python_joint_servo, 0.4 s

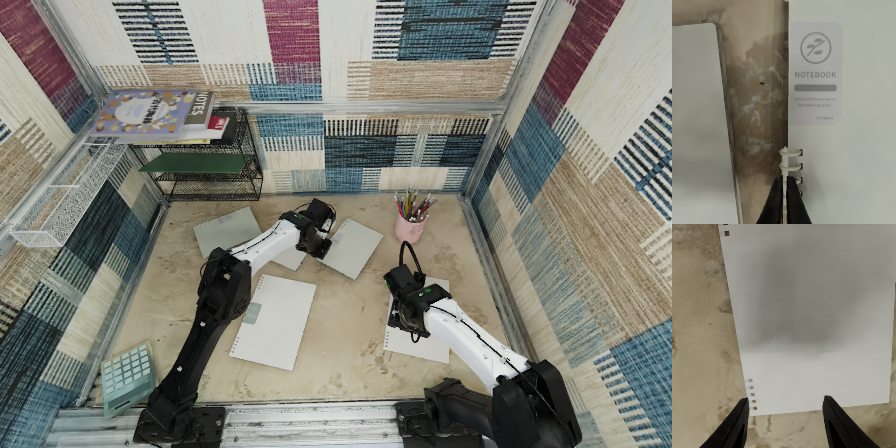R joints 22 67 40 -51 12 41, 213 -255 80, 26 -11 -96, -34 -94 2, 55. L joints -34 145 126 -50 -2 -1, 479 -15 28, 31 -18 -94, -54 -84 -2, 5. Camera -116 -61 905, 63 -1 -78, -2 -100 0
right.servo_j([0.377, 1.174, 0.705, -0.883, 0.204, 0.715])
right.gripper.move(0.055)
left.servo_j([-0.599, 2.526, 2.205, -0.872, -0.034, -0.019])
left.gripper.move(0.005)

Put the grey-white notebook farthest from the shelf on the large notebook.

left.servo_j([-0.598, 2.496, 2.193, -0.851, -0.027, -0.021])
left.gripper.move(0.000)
